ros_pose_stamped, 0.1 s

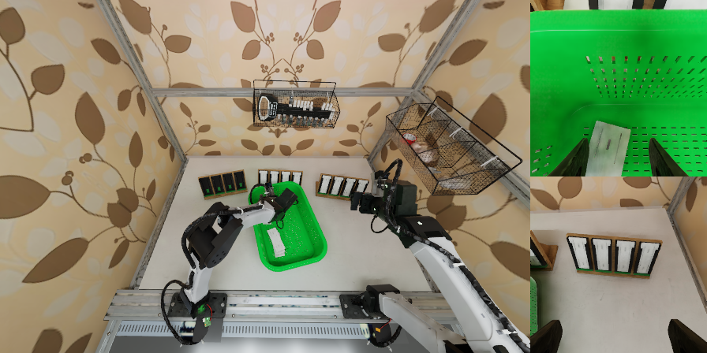R 318 -306 228, 78 -7 -63, -8 -100 1, 94. L 391 48 44, 65 15 -75, 23 -97 1, 54. Camera -47 61 792, 63 1 -77, 1 -100 -1
right_pose: {position: {x: 0.3180, y: -0.3055, z: 0.2280}, orientation: {x: 0.901, y: -0.036, z: 0.431, w: 0.020}}
right_gripper: {position: 0.0938}
left_pose: {position: {x: 0.3915, y: 0.0483, z: 0.0444}, orientation: {x: -0.929, y: -0.113, z: -0.352, w: 0.036}}
left_gripper: {position: 0.0536}

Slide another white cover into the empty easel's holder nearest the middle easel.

right_pose: {position: {x: 0.3181, y: -0.3055, z: 0.2282}, orientation: {x: 0.902, y: -0.037, z: 0.431, w: 0.020}}
right_gripper: {position: 0.0944}
left_pose: {position: {x: 0.3888, y: 0.0544, z: 0.0232}, orientation: {x: -0.936, y: -0.103, z: -0.335, w: 0.037}}
left_gripper: {position: 0.0538}
